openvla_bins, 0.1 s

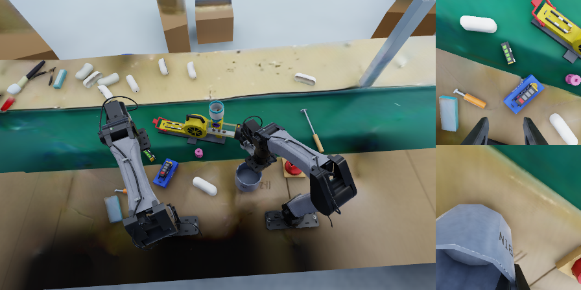R 160 91 978, 3 49 87, 82 -51 26, 4. L -280 5 861, -13 15 98, 92 -35 17, 36. Camera 982, -2 -48 -88

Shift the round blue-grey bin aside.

129 130 130 127 128 127 0 128 128 128 128 128 128 101
